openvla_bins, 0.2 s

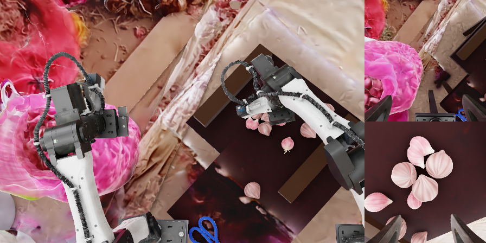R 274 -34 1226, 17 24 95, -18 -94 27, 65. L -184 -9 1046, 17 -17 97, 98 -3 -18, 94. Camera 1280, -19 -25 -95

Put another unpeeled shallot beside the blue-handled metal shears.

123 126 130 126 126 120 176 128 128 128 128 128 128 255
